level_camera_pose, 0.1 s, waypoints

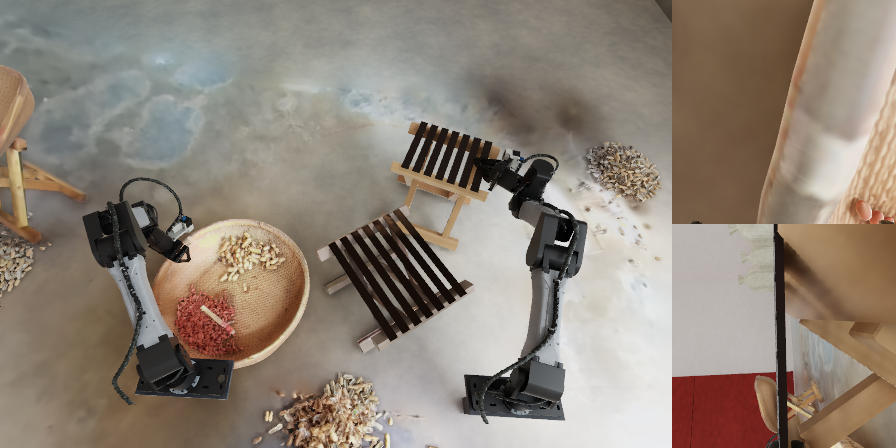R 451 865 741, -71 6 70, 3 100 -5, 6. L -526 1113 531, 16 99 4, 87 -12 -48, 75. Camera 1202, 1 86 51, 100 -1 0
R613716435429506570503600495006 L369778383516599504587488452075

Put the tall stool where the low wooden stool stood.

R614708435428504569502600496000 L369778383517598505587487452075
